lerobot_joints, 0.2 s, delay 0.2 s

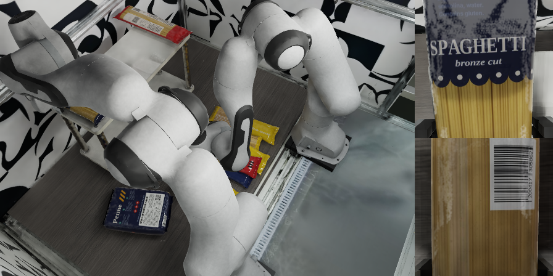R joints 44 31 11 -140 -11 170 108, 245 91 14, -5 4 -100, 3 -100 -4, 67. L joints -3 19 -5 -89 3 100 34, 620 224 365, -14 4 -99, 3 -100 -5, 78. Camera -109 516 1177, 32 -43 -84, -82 -57 -2
{"right_j1.pos": 43.8, "right_j2.pos": 30.6, "right_j3.pos": 10.8, "right_j4.pos": -139.7, "right_j5.pos": -11.4, "right_j6.pos": 169.6, "right_j7.pos": 107.7, "right_grip.pos": 86, "left_j1.pos": -3.2, "left_j2.pos": 18.7, "left_j3.pos": -5.2, "left_j4.pos": -89.4, "left_j5.pos": 2.6, "left_j6.pos": 99.6, "left_j7.pos": 34.1, "left_grip.pos": 100}

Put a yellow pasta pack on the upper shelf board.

{"right_j1.pos": 39.5, "right_j2.pos": 23.4, "right_j3.pos": 15.2, "right_j4.pos": -142.5, "right_j5.pos": -9.9, "right_j6.pos": 164.9, "right_j7.pos": 106.5, "right_grip.pos": 77, "left_j1.pos": -3.2, "left_j2.pos": 18.7, "left_j3.pos": -5.2, "left_j4.pos": -88.9, "left_j5.pos": 2.6, "left_j6.pos": 99.1, "left_j7.pos": 34.0, "left_grip.pos": 100}
